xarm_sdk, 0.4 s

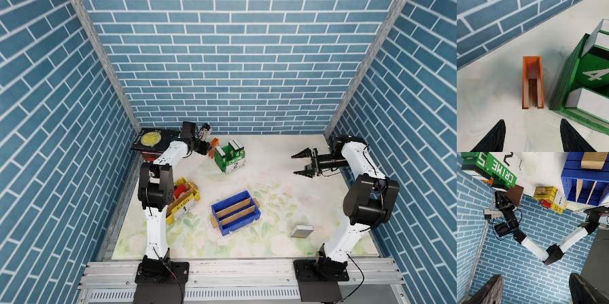R 341 -224 254, 12 93 -35, -94 -1 -34, 63. L 562 165 128, 58 -41 -70, -57 -82 0, 56. Camera -130 60 895, 65 -1 -76, -1 -100 1
right.set_servo_cartesian([341.1, -223.9, 254.4, -136.0, 60.8, -49.5])
right.set_gripper_position(588)
left.set_servo_cartesian([562.0, 164.7, 128.1, 179.9, -45.2, -34.7])
left.set_gripper_position(517)

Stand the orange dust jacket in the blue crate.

right.set_servo_cartesian([341.1, -223.9, 254.2, -136.2, 60.8, -49.7])
right.set_gripper_position(594)
left.set_servo_cartesian([577.2, 154.4, 109.6, 179.6, -45.0, -34.4])
left.set_gripper_position(525)
